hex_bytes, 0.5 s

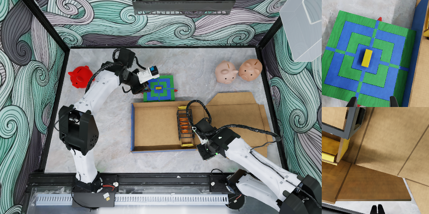R 203 829 100, 2 100 -2, 91 -1 41, 0. L -68 774 390, 53 84 13, 32 -5 -95, 32. Camera 893, 0 94 35, 100 0 0

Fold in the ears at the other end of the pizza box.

A187F180881D7F580AFFF7FE7869496D68DA98BAA9
